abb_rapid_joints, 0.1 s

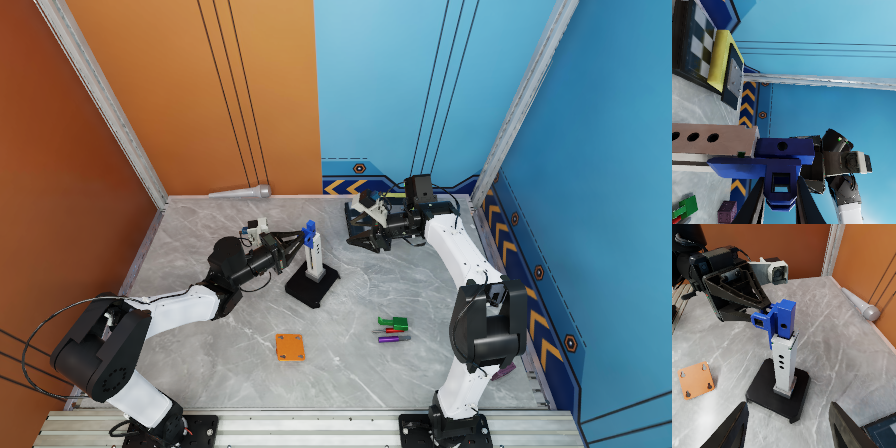R joints 8 102 88 -43 -59 -53, 390 -109 253, 17 89 -43, 98 -18 0, 56. L joints -28 94 44 48 25 -90, 382 25 238, 61 -79 -2, 2 -1 100, 22. Camera -126 -66 896, 64 0 -77, 0 -100 0
T_ROB_R: MoveAbsJ [7.5,101.5,87.8,-43.0,-59.5,-52.5], vmax, fine, tool0;
T_ROB_R: g_MoveTo 56.4;
T_ROB_L: MoveAbsJ [-27.8,93.7,44.3,48.0,24.5,-89.8], vmax, fine, tool0;
T_ROB_L: g_MoveTo 21.5;

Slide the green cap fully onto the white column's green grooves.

T_ROB_R: g_MoveTo 57.8;
T_ROB_L: MoveAbsJ [-27.9,94.9,43.6,50.0,24.5,-89.6], vmax, fine, tool0;
T_ROB_L: g_MoveTo 8.1;
